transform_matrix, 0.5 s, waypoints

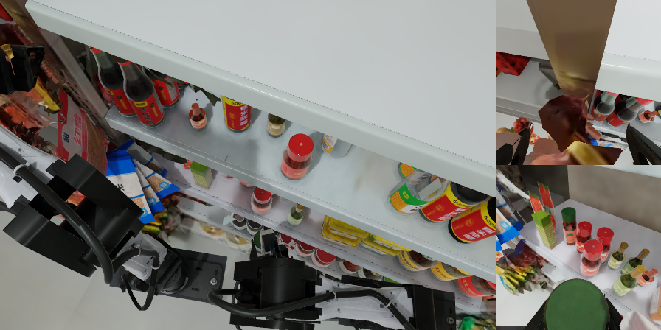R 122 54 234, 83 34 -44, 38 -93 -2, 46. L 277 500 684, 84 0 -54, -2 -100 -3, 92. Camera -56 65 1176, 37 6 -93, 15 -99 0
right matrix: 0.412 0.375 0.830 0.122 0.152 -0.927 0.343 0.054 0.898 -0.016 -0.439 0.234; gripper: 0.046
left matrix: 0.541 -0.018 0.841 0.277 -0.031 -1.000 -0.001 0.500 0.840 -0.026 -0.541 0.684; gripper: 0.092

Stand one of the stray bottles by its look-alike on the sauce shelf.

right matrix: 0.334 0.591 0.735 0.226 0.275 -0.806 0.523 0.184 0.902 0.027 -0.432 0.158; gripper: 0.002
left matrix: 0.541 -0.018 0.841 0.277 -0.032 -1.000 -0.001 0.500 0.841 -0.026 -0.541 0.684
